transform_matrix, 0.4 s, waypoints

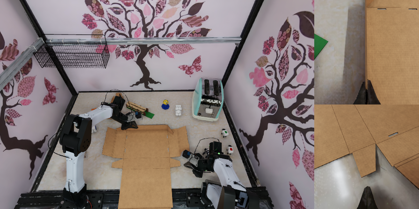R 150 -223 33, 25 64 -73, 92 -40 -4, 0. L 394 60 49, -1 -65 -76, -100 1 1, 3. Camera -143 -54 879, 65 -2 -76, -3 -100 0
right matrix: 0.312 0.917 0.247 0.150 0.656 -0.396 0.642 -0.223 0.687 -0.039 -0.726 0.033; gripper: 0.000
left matrix: 0.000 -1.000 -0.012 0.394 -0.760 0.008 -0.650 0.060 0.650 0.009 -0.760 0.049; gripper: 0.003

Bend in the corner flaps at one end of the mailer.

right matrix: 0.269 0.921 0.283 0.161 0.653 -0.391 0.649 -0.207 0.708 0.010 -0.706 0.023
left matrix: 0.003 -1.000 -0.011 0.394 -0.760 0.005 -0.650 0.060 0.650 0.010 -0.760 0.049; gripper: 0.000
